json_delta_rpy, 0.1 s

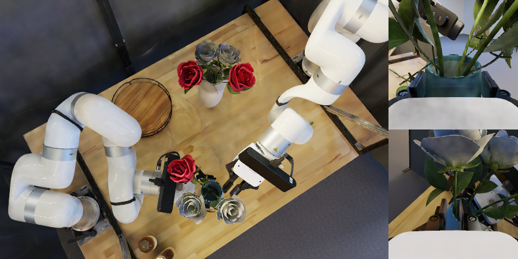R -230 84 252, -22 87 -43, 84 39 37, 21. L -204 123 183, -65 -76 -3, -76 65 0, 78. Camera -252 230 1258, 23 -15 -96, -55 -84 0

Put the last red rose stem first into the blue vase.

{"right": {"position": {"x": 2.7, "y": -7.0, "z": 0.3}, "rotation": {"roll": -1.7, "pitch": -0.2, "yaw": 0.0}, "grip": 0.25}, "left": {"grip": 0.75}}
